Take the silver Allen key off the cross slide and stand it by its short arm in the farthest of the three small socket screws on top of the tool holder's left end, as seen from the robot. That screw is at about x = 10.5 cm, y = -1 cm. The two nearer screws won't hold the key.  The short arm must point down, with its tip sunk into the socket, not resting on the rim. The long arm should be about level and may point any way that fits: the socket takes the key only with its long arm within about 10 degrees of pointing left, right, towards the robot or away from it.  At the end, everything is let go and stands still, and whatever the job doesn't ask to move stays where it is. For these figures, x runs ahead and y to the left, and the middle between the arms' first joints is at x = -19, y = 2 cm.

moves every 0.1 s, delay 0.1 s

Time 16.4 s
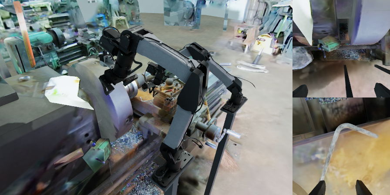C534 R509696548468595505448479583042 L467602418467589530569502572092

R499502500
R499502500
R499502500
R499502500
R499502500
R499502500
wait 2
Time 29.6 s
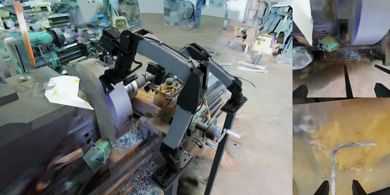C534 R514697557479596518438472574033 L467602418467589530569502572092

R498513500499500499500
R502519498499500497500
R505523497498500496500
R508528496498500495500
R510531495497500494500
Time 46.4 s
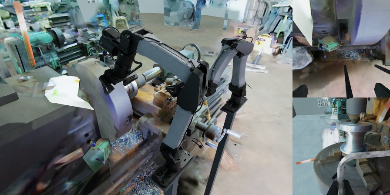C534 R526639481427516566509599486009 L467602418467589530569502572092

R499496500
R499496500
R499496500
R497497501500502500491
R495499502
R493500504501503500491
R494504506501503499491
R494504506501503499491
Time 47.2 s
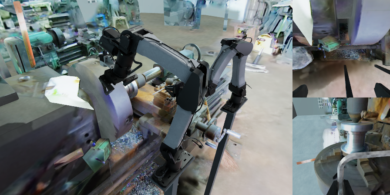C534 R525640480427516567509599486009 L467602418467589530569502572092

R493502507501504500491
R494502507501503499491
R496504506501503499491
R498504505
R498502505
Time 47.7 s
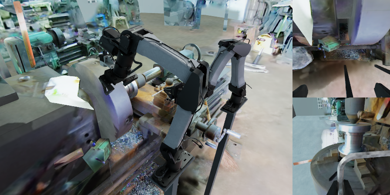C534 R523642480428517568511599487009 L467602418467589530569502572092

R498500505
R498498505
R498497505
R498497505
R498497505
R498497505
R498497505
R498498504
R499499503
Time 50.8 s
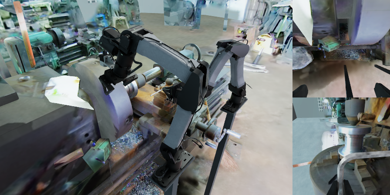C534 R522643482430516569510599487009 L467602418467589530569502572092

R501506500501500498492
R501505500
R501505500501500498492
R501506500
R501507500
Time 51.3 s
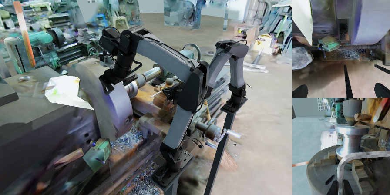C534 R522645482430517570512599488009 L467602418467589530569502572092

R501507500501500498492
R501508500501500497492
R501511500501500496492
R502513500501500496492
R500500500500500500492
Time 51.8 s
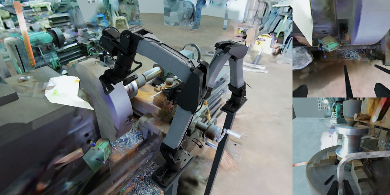C534 R521645482431516570512599489009 L467602418467589530569502572092

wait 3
R500497500500500501492
R500494500
R501491500499500502492
R501489500498500503492
R503489499498499503492
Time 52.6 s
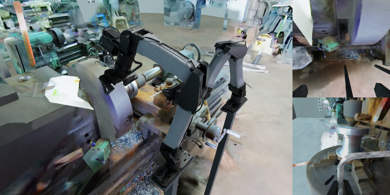C534 R521645482431516570512599489009 L467602418467589530569502572092

R505489498498499502492
R505489498498499502492
R505489498498499502492
R505490499
R505490499
R504493500
R504497500
R504499500
R504499500
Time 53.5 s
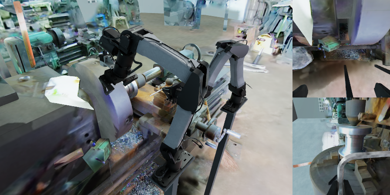C534 R521643482430515570510599488009 L467602418467589530569502572092

R504499500
R504499500
R504499500
R504499500
R503500500
R502501499
R502502499
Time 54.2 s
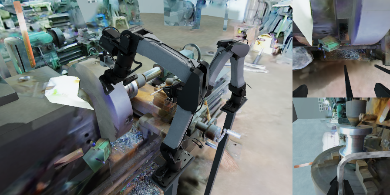C534 R522642482430516570509599487009 L467602418467589530569502572092

R502502499
R501502499
R501502499
R501502499
R501502499
R501502499
R501501499
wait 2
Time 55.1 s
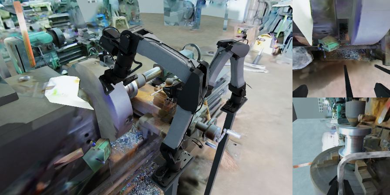C534 R522642482431516570510599487009 L467602418467589530569502572092

hold
R500501499500499501492
R500501498499500502492
R500502498
R498501498499500502492
R498502498
R498504498
R498506498500500500492
R498507498
R498508498
R498510498
R498512498501500499492
R498513498
R498516498501500498492
R498518498501500497492
R498520498502500496492
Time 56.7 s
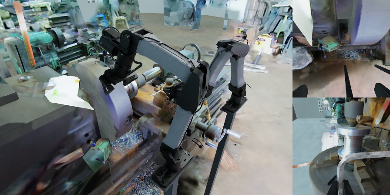C534 R523643482431516570510599487009 L467602418467589530569502572092

R498522498502500496492
R498523498503500495492
R498524498503500495492
R498521498502500496492
R499524498503500495492
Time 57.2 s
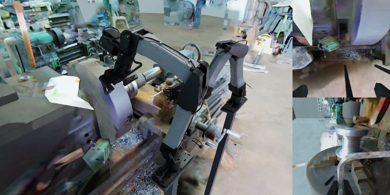C534 R523645483431517570511599488009 L467602418467589530569502572092

R500500500500500500492
hold
hold
hold
R499500500
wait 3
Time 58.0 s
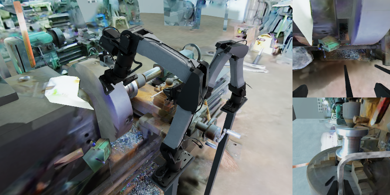C534 R523645482431517570511599488009 L467602418467589530569502572092

hold
hold
R499499500499500501492
R499499500
R499499500
hold
hold
R499499500
R499499500
hold
hold
hold
R499499499
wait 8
R499501500
R499502500
R499504500501500499492
R499506499
R499507499
R499509499502500498492
R499512500502500497492
R499514500502500497492
R499516500503500496492
R499519500503500495492
R499522500503500495492
R500525500504500494492
R501522500503500495492
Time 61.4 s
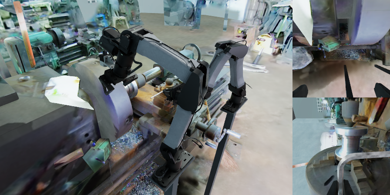C534 R522647482431518570513598488009 L467602418467589530569502572092

R501520501503501495492
R500500500500500500492
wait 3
R500502500
R500505500
R500507500
R500509500
R500512500
R500514500
R500514500
R500514500
R500512500
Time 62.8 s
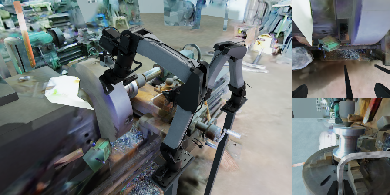C534 R522649482431518570513598488009 L467602418467589530569502572092

R501512500
R501512500
R501512500
R501512500
R501512500
R501510500
R501510500
R500500500500500500492
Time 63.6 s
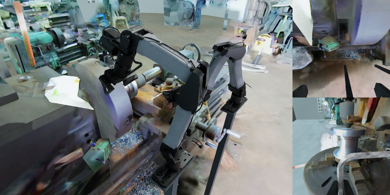C534 R522649482432516571510599487009 L467602418467589530569502572092

hold
hold
hold
R500500500500500500514
R500500500500500500510
R500500500500500500508
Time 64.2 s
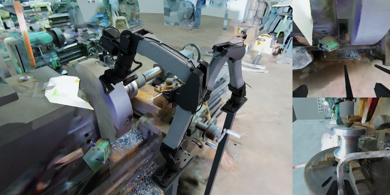C534 R522649482431517570510599487019 L467602418467589530569502572092

hold
hold
hold
R501500501501501499515
R501500501501501499515
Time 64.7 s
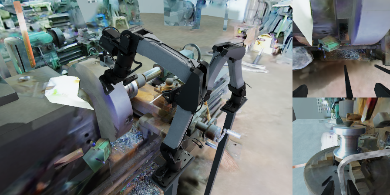C534 R522649482431517570510599486025 L467602418467589530569502572092

R501500501501501500509
hold
hold
hold
R501500501501501499516
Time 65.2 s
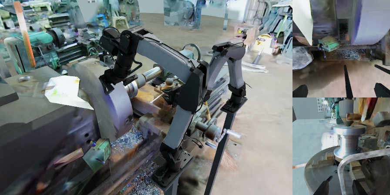C534 R522649482431516570509599486034 L467602418467589530569502572092

R502500501501501499516
R502500501501501499508
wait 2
R502500501
R504500499501500499500
R506500497
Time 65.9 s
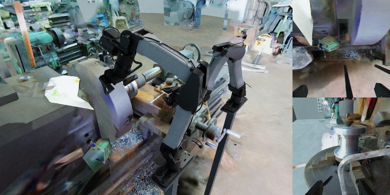C534 R522649482431516570509599486049 L467602418467589530569502572092

R510499492501497499500
R515498488501496499500
R520493485500494499500
R521483482499494501500
R516479488498496503500
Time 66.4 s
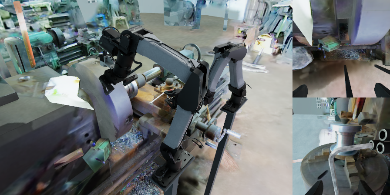C534 R527651477427518566514598489049 L467602418467589530569502572092

R516476488499496503500
R520477488500496501500
R521474488500495500500
R518472489499496501500
R512480497
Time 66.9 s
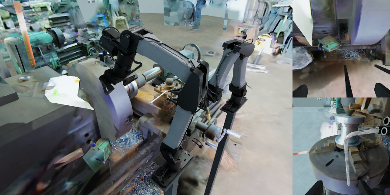C534 R532642470422516560511599488049 L467602418467589530569502572092

R509490501
R506496503
R505495503
R505494503
R505494503
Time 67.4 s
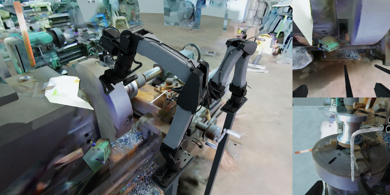C534 R533642469422517560512599489049 L467602418467589530569502572092

R504493502
R504493502
R504493502
R504493502
R504493502
R504493502
R503495502
R502499501
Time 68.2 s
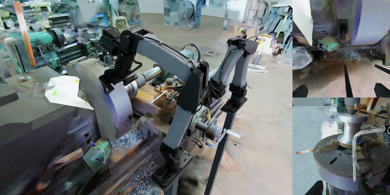C534 R534640470422516560512599488049 L467602418467589530569502572092

hold
hold
hold
hold
hold
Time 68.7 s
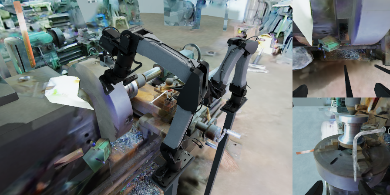C534 R534640470422517560512599488049 L467602418467589530569502572092

hold
hold
hold
hold
hold
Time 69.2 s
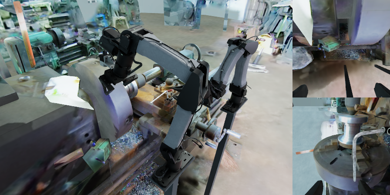C534 R534640470422517560512599488049 L467602418467589530569502572092

hold
hold
hold
hold
hold
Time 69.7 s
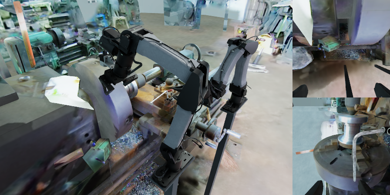C534 R534640470422517560512599488049 L467602418467589530569502572092

done
